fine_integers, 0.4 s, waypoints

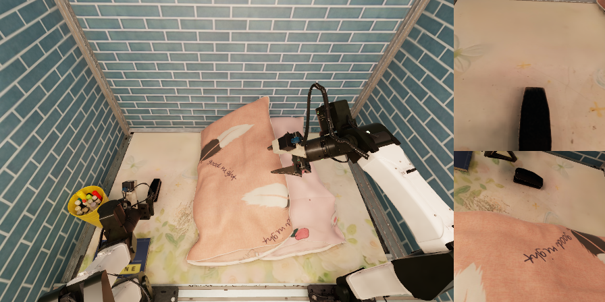R 302 -82 335, 16 81 -56, 94 5 33, 70. L 309 361 107, 91 -1 -40, -1 -100 2, 69. Camera -57 59 801, 64 -1 -77, -1 -100 1
30152,-8152,33502,-15271,-19077,-11490,6990,30857,36107,10650,26144,100,17024,6906

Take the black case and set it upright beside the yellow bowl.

done
